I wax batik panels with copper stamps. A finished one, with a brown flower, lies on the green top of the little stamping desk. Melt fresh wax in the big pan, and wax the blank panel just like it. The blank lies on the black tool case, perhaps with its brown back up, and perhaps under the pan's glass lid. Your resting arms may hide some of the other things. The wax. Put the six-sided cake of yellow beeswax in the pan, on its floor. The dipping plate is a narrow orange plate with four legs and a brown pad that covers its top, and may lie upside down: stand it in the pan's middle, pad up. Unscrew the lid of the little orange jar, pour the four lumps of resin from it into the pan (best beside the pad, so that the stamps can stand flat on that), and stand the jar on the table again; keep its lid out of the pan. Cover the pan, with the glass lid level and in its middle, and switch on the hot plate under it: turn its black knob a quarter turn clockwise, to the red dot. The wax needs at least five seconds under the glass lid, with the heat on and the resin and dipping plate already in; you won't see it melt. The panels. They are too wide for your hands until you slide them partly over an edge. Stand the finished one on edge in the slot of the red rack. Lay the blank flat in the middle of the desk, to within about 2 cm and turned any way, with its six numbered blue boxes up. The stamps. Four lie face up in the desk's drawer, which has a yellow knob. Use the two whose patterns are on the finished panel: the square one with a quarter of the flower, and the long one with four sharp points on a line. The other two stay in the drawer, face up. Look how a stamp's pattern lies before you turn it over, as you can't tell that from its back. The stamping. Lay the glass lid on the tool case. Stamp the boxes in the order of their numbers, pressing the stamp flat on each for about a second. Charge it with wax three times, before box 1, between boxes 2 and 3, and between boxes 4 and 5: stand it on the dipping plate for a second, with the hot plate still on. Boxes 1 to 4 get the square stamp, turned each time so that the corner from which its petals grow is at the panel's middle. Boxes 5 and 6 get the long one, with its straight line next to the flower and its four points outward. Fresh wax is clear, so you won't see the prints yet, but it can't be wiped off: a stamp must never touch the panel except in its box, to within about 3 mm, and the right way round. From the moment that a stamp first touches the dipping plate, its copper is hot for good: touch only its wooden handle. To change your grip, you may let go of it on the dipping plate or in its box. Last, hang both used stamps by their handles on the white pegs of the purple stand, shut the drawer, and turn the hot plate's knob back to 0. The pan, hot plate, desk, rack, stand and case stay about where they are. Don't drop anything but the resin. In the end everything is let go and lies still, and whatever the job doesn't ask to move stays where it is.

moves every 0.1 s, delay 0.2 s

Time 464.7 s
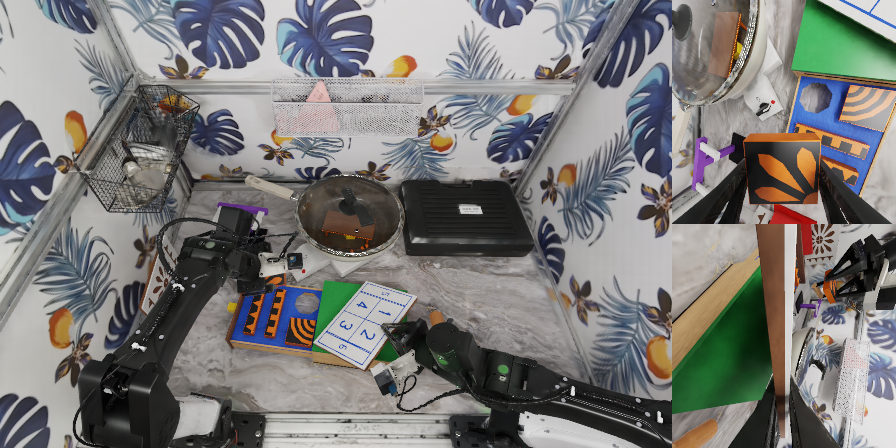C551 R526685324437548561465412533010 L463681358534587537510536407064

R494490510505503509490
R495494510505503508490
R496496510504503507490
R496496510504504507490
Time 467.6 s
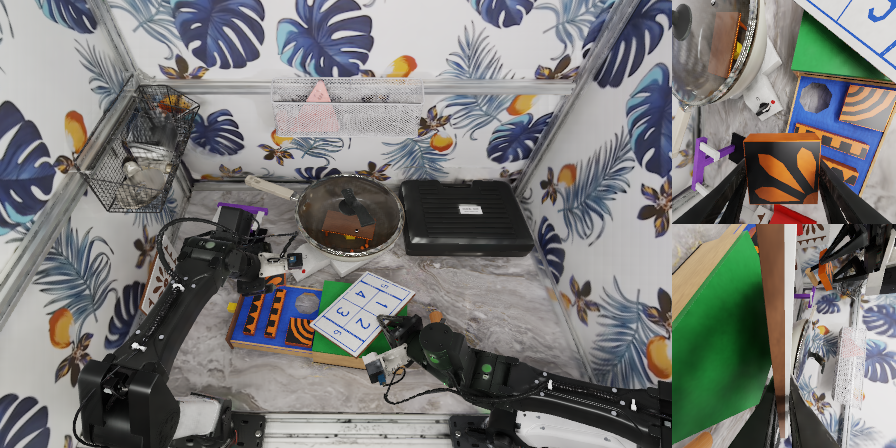C551 R524686330441541570474409531010 L463681358534587537510536407064

R505521493493501494506
R507523491492501493500
R510525489492500491500
R512526487492500490500
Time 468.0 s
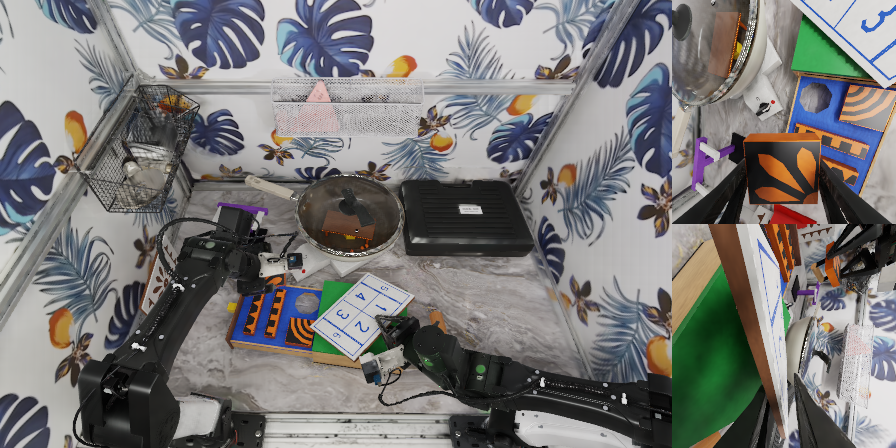C551 R524688330443543570474410535022 L463681358534587537510536407064

R515525486492500489506
R517524484492500490506
R519522483493501490500
R520521482493501490500
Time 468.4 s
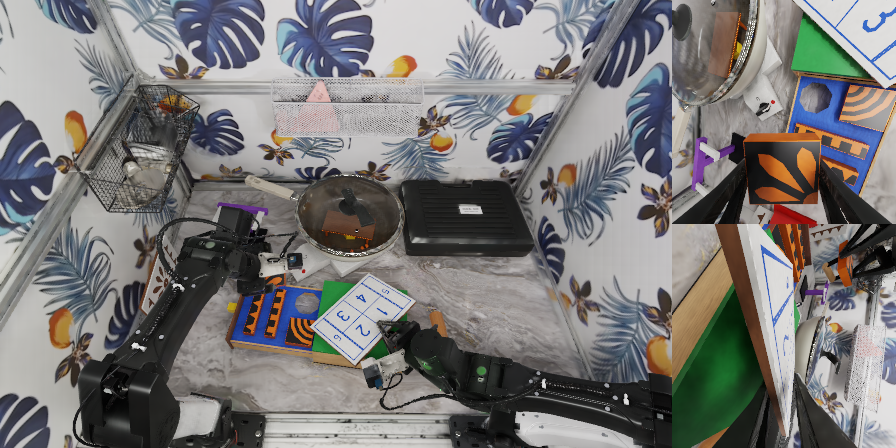C551 R525691327445548568471413539025 L463681358534587537510536407064

R521520481492500488500
R523519481491500487500
R522511482489499485500
R521503482487498483500
